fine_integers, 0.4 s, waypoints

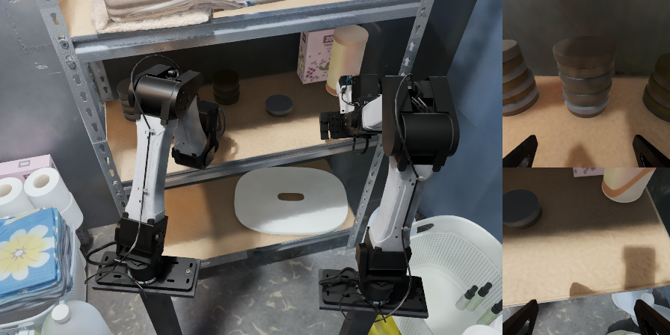R 431 -179 70, 69 17 -70, 23 -97 -1, 94. L 472 230 43, 87 43 -24, 44 -90 -5, 94. Camera -417 -24 823, 67 6 -74, 9 -100 0
43127,-17854,6995,-27933,-3168,-11672,9363,47195,23020,4320,-22069,-4661,-17084,9386

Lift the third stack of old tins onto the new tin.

42036,-19450,8408,-27155,-3354,-12997,9460,49335,14948,8069,-22905,-3403,-18167,9460
